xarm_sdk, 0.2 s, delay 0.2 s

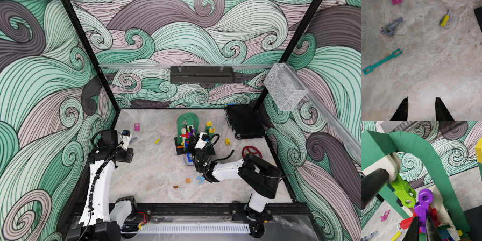R 346 -10 180, 98 19 -2, 16 -86 -48, 11. L 234 324 189, 47 -7 -88, -14 -99 0, 34. Camera -126 57 887, 64 0 -76, 0 -100 0
right.set_servo_cartesian([345.9, -9.7, 180.2, -92.1, -61.5, -77.2])
right.set_gripper_position(97)
left.set_servo_cartesian([233.7, 324.1, 188.8, -180.0, -28.2, -8.1])
left.set_gripper_position(315)

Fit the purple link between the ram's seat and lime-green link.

right.set_servo_cartesian([349.8, -6.9, 179.2, -92.2, -63.3, -77.1])
right.set_gripper_position(0)
left.set_servo_cartesian([233.6, 323.9, 188.8, -180.0, -28.1, -8.1])
left.set_gripper_position(317)
